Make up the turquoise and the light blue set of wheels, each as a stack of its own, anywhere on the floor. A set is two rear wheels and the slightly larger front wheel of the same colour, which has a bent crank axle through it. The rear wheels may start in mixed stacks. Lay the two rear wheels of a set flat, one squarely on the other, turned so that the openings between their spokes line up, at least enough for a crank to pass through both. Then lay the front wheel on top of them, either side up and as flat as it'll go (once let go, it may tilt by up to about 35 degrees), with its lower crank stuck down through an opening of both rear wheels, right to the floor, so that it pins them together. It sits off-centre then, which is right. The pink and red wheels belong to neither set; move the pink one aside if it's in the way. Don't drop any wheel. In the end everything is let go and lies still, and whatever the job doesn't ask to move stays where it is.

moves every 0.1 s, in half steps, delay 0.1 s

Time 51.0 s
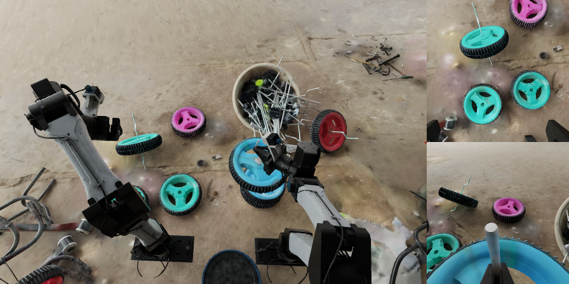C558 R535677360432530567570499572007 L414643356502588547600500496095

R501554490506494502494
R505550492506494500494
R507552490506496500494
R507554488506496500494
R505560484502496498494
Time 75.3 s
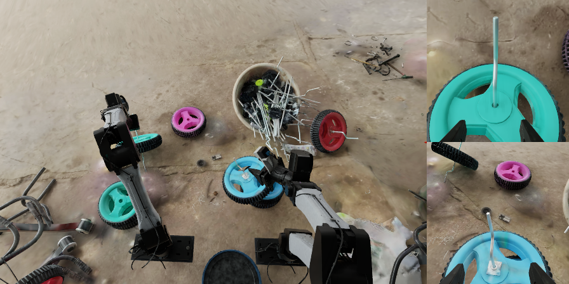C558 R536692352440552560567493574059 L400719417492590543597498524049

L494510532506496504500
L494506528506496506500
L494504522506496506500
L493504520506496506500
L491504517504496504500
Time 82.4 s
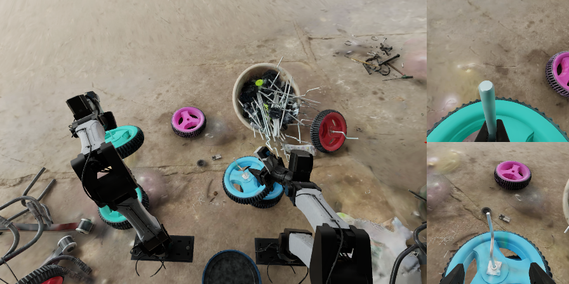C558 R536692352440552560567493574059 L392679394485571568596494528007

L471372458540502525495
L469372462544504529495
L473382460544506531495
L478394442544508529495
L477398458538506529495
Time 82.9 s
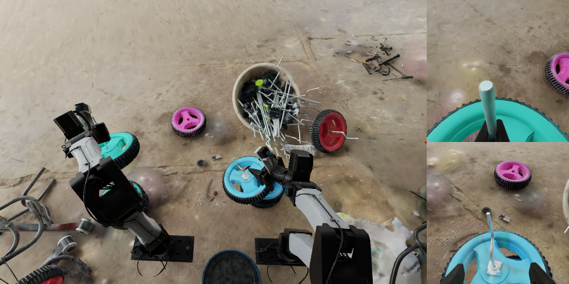C558 R536692352440552560567493574059 L389676380483565574595492529007

L473394462540506531495
L475394458542508533495
L478400442544508533495
L479400458538508533495
L479404460538508537495
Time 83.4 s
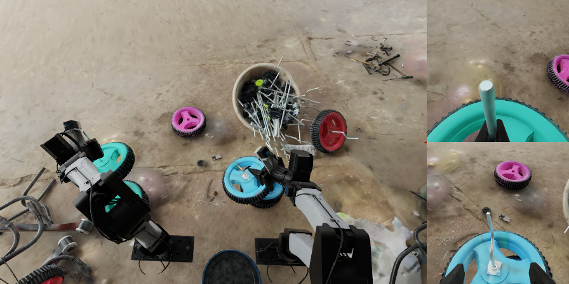C558 R536692352440552560567493574059 L385676365481559579594489531007

L479408458540510537495
L482416447540512537495
L479414456536510537495
L484414471533512538495
L489416481531514538495
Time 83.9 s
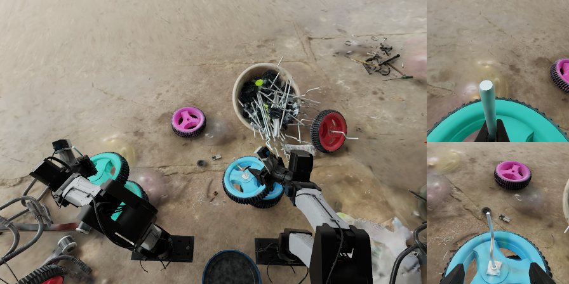C558 R536692352440552560567493574059 L382678353478551583594487533007

L491420481529514538495
L487422479527510538495
L489422485525510538495
L491420491523510538495
L492420493522510536495
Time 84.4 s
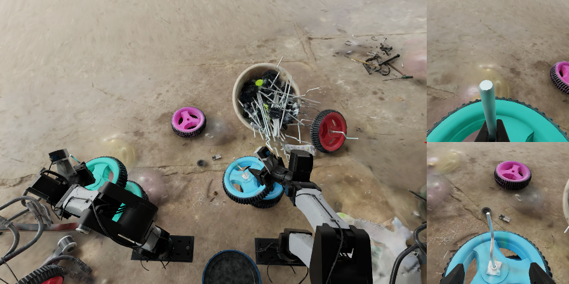C558 R536692352440552560567493574059 L381679347477545587594487531007

L492422493520510535495
L491424491520510535495
L491426491520510535495
L492426497518510533495
L496428504516508533495
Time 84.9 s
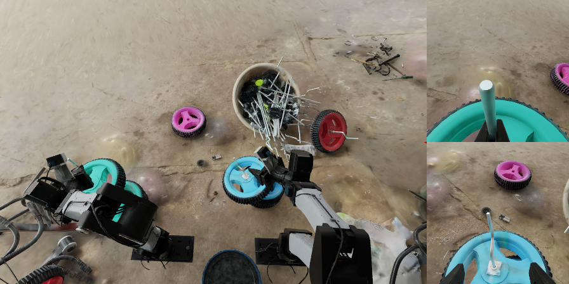C558 R536692352440552560567493574059 L380679344477541588594488531007

L495428508516508533495
L495428508516508531495
L495426508516508531495
L495424508516508531495
L494432506514508529495
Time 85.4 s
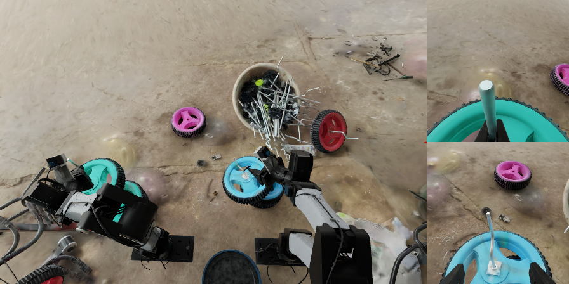C558 R536692352440552560567493574059 L380677344477539589595490529007

L492448503510504523495
L490470501505502514495
L492484501501500508495
L492490501
L492492501
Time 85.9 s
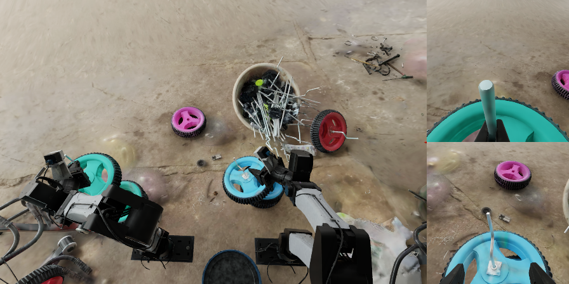C558 R536692352440552560567493574059 L380671344476532592597497526007

L494492500
L494494500
L496496500
hold
hold
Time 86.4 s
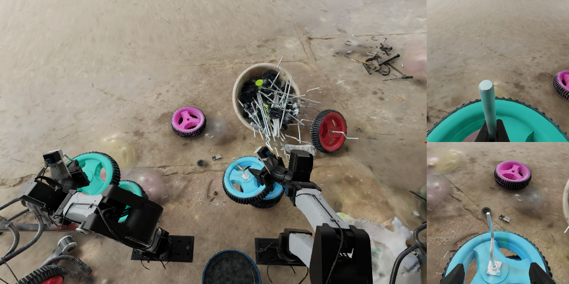C558 R536692352440552560567493574059 L380670345476531592597499526007

hold
hold
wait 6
L494504502500498506495
L490504503501496510495
L490522505501496514495
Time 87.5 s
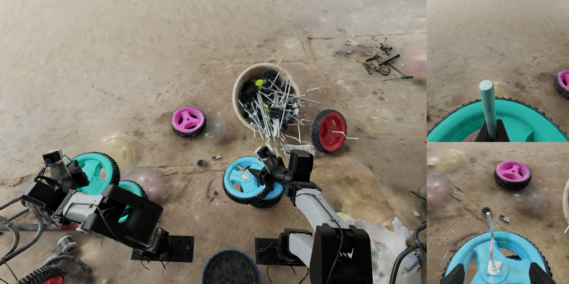C558 R536692352440552560567493574059 L379669345475531592596499527007

L491542507501496514495
L498570506501498508495
L504588506
L506586502498502498495
L506572500
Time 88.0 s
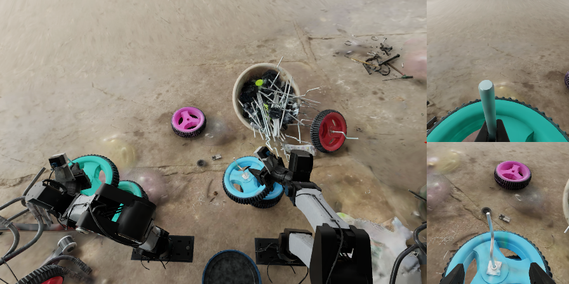C558 R536692352440552560567493574059 L378677345471529591596505528007

L506560500
L510560499
L514566495
L514568495500502498495
L517584491496500494494
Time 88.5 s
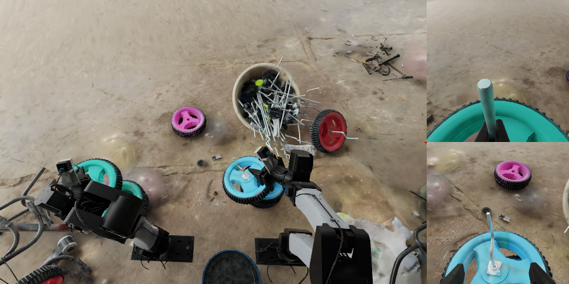C558 R536692352440552560567493574059 L378684345472527592596506527007

L515592489493498489494
L511580491495498492495
L506572494495498492495
L502570500493498491495
L502570502491498487495
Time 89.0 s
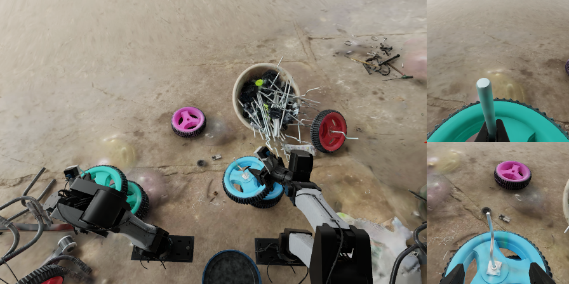C558 R536692352440552560567493574059 L378697344474532591596502527007

L504554504493500489495
L498546506493500491495
L497542510495502492495
L499546510493502489495
L510546507493502487495
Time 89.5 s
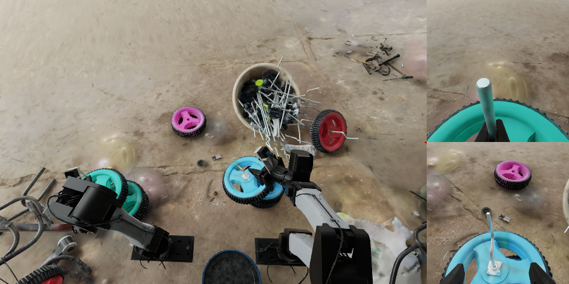C558 R536692352440552560567493574059 L376703345473536590596500529007

L514544505493502487495
L514544505495502486495
L512546507493502485495
L512548507493500485495
L510548507493500485495
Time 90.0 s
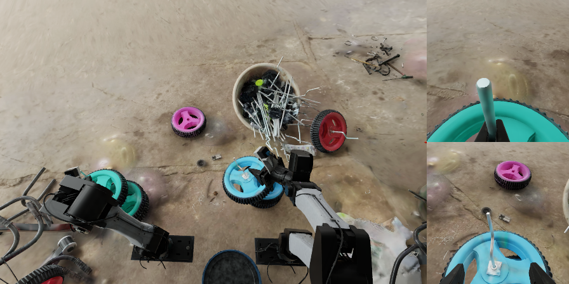C558 R536692352440552560567493574059 L374706346474538589596498529007

L512544503495500488495
L510538501495500490495
L512532499495500492495
L514530499497502492495
L514530499497502492495
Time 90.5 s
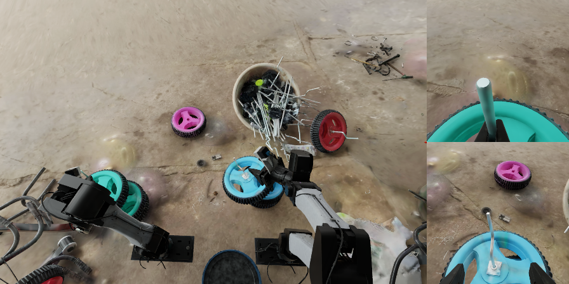C558 R536692352440552560567493574059 L374708347475540588596496529007

L514530499497502492495
L514524499496500494495
L512514501
L510508501
L508506499
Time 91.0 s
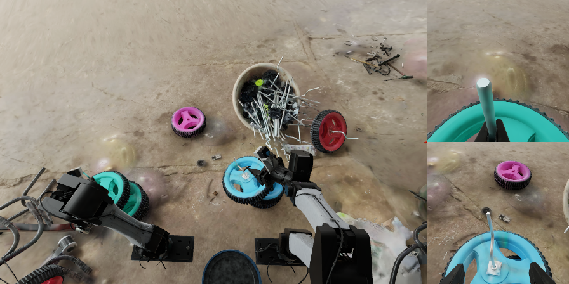C558 R536692352440552560567493574059 L375711347476542588596495529007

L508506497
L506506496
L504504498
hold
hold
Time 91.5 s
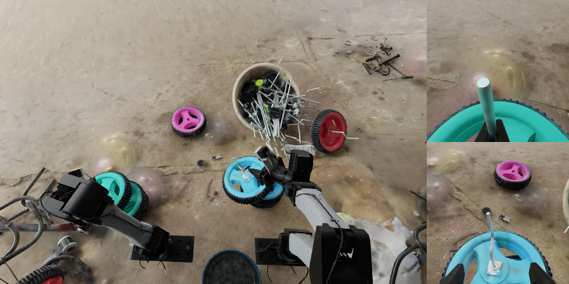C558 R536692352440552560567493574059 L376711347477542587596494529007

hold
L500500500500500498540
L500500500500500498540
L502504498500500498540
L506508498498500494516
L508510499499502492508
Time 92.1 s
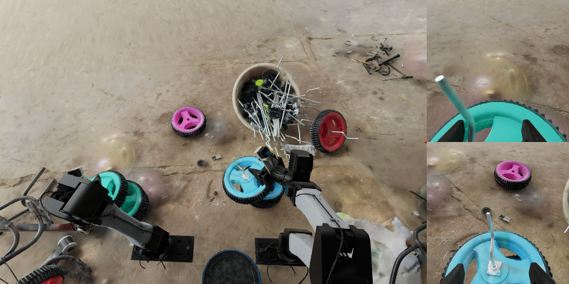C558 R536692352440552560567493574059 L375710347475541588596497529056

L508510499499500492500
L506510496499500492500
L504508498
L505502490
L505494486
